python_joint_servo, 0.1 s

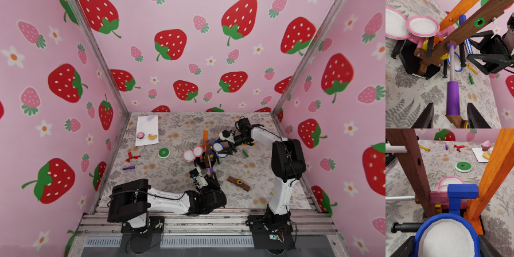R joints 11 115 83 -49 -63 -80, 360 -85 129, -9 89 -44, 99 10 0, 69. L joints -81 91 44 6 -58 -86, 192 -24 130, 90 -27 -35, 7 -71 71, 41. Camera -118 62 886, 63 0 -78, -1 -100 -1
right.servo_j([0.197, 2.004, 1.446, -0.849, -1.103, -1.390])
right.gripper.move(0.069)
left.servo_j([-1.421, 1.596, 0.760, 0.101, -1.018, -1.508])
left.gripper.move(0.041)

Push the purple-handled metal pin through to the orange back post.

right.gripper.move(0.028)
left.servo_j([-1.380, 1.631, 0.783, 0.134, -1.004, -1.482])
